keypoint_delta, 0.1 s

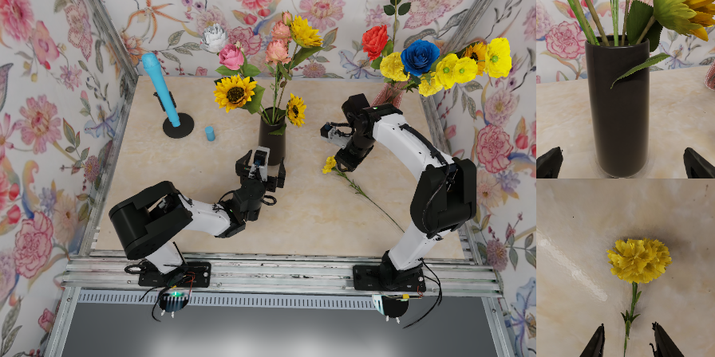R 242 802 471, -8 99 7, 66 0 75, 41. L 0 758 463, 24 10 96, 97 1 -25, 93. Camera 907, 1 89 46, 100 -1 0

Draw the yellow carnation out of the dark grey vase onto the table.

R504491495498500494503500501 L499497503498496501498497499
